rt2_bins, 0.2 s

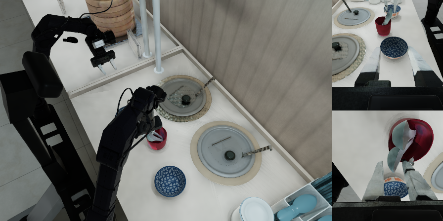R 311 -162 128, 3 4 -100, 97 -24 2, 29. L 329 155 209, -5 -97 -25, -100 6 -1, 43. Camera 113 -559 920, 33 47 -82, 81 -59 -1

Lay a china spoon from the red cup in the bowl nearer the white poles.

0 129 128 122 128 129 128 178 128 128 128 128 128 128 149
